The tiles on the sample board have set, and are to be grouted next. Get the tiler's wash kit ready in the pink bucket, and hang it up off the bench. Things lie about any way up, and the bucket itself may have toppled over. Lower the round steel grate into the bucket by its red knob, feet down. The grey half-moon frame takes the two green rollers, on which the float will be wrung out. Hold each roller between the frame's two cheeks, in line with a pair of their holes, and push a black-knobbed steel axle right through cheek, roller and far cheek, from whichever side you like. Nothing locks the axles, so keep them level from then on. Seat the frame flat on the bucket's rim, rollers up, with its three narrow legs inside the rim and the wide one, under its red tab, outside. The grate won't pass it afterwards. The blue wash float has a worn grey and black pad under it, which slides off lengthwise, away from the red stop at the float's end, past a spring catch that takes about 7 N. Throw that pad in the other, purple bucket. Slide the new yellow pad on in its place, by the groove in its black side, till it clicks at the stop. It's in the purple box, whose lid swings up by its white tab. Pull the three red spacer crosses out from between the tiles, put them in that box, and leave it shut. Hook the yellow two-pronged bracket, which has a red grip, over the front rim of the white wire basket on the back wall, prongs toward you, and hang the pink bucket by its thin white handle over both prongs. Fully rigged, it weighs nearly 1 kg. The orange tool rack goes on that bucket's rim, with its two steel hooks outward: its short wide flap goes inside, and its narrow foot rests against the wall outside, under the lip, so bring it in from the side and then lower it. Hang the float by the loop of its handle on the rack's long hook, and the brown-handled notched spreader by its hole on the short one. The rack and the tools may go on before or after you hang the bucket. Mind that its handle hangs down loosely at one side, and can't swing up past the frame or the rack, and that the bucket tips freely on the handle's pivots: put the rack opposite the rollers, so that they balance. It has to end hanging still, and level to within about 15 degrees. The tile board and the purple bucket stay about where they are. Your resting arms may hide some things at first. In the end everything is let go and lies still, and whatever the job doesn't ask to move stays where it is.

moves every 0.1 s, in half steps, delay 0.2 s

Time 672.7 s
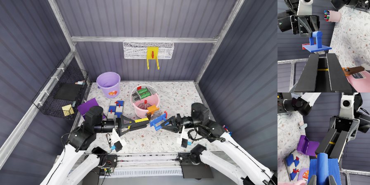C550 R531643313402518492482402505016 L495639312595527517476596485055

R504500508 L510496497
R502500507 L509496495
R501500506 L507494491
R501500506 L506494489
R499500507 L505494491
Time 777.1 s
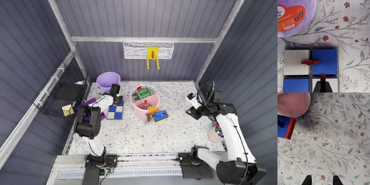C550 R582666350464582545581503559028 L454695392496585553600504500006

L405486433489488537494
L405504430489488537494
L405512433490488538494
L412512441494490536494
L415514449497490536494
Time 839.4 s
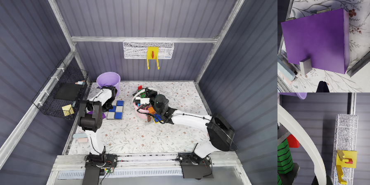C550 R513649384459505591496400503008 L427698364448585490572550547000

R511352489533498536493
R509352489533498536493
R509352489534498537493
R509352489534498537493
R509352489534498537493
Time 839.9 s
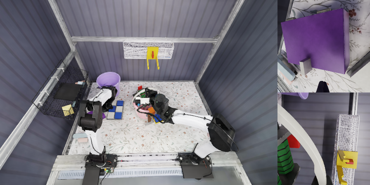C550 R513649384459506591495400505008 L427698364448585490572550547000

R509352489536498538493
R509352489536498538493
R509352489536498538493
R509352489536498538493
R509352489536498538493
R509352489536498538493
R509356489536498538493
R510352490536500541493
R509364492533500539493
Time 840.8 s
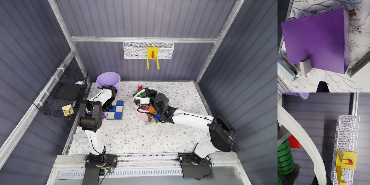C550 R513647383459506591494400504008 L427698364448585490572550547000

R508372493530500536493
R508380493527498534493
R508384493527498534493
R506384492527498534493
R506384492527500534493
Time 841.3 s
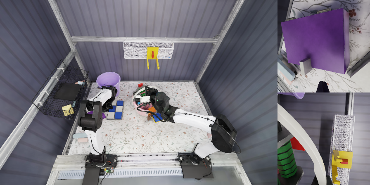C550 R513644383459506591494400503008 L427698364448585490572550547000

R505382494527500534493
R507380495527500534493
R507378495528500535493
R505380494528500535493
R505384494528498535493
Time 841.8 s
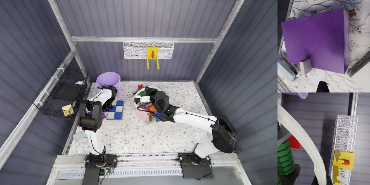C550 R513645383459509591491401506008 L427698364448585490572550547000

R504386495527498534493
R504390495527498534493
R504390495527500534493
R504392495528500535493
R502392497528500535493
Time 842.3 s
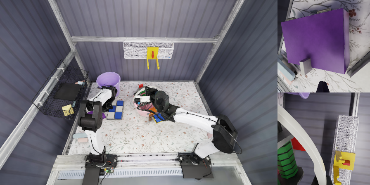C550 R513645383459511591490401507008 L427698364448585490572550547000

R502392497528500535493
R502394497527500534493
R502396497527500534493
R501398498527500534493
R501402498525500533493
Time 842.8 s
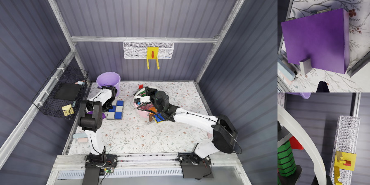C550 R513645383459512590489401508008 L427698364448585490572550547000

R500408500524500531493
R500412500523500529493
R499416502523500529493
R499416502523500529493
R496418502523500529493
